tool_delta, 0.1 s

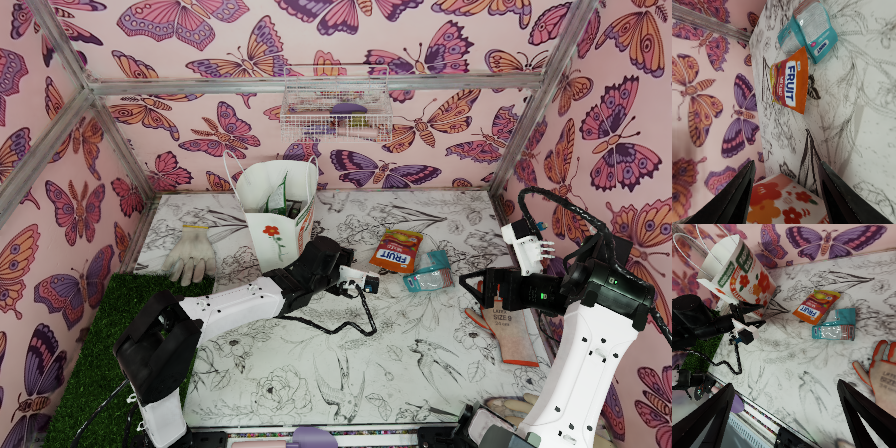R 267 584 340, -53 62 58, 85 42 32, 94. L 32 756 485, 53 56 64, -15 80 -58, 59. Camera 898, 0 78 63, 100 0 0

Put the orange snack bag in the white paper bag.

R500500500500500500500 L517499525507510512501
